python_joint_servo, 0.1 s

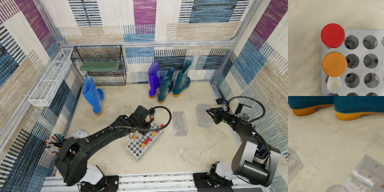R joints -31 79 44 -12 -52 -40, 350 -353 157, 75 47 -46, 53 -85 -1, 14. L joints -44 85 61 -34 -1 2, 272 46 133, 38 -36 -85, -71 -71 -2, 35. Camera -107 58 887, 63 -1 -78, -3 -100 -1
right.servo_j([-0.534, 1.376, 0.767, -0.201, -0.915, -0.691])
right.gripper.move(0.014)
left.servo_j([-0.776, 1.481, 1.068, -0.590, -0.017, 0.027])
left.gripper.move(0.035)

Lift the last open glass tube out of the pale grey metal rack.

right.servo_j([-0.521, 1.398, 0.755, -0.175, -0.904, -0.694])
right.gripper.move(0.010)
left.servo_j([-0.739, 1.542, 1.090, -0.513, 0.064, 0.135])
left.gripper.move(0.036)
